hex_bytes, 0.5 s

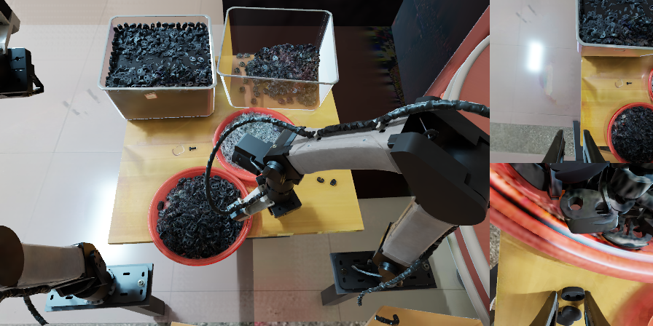R 73 701 285, 0 100 1, -41 -1 91, 26. L -363 400 379, -2 88 48, 100 -2 8, 20. Camera 714, 0 87 50, 100 0 0

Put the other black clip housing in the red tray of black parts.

7F27F77B581680280CD46800800800800800800C7C
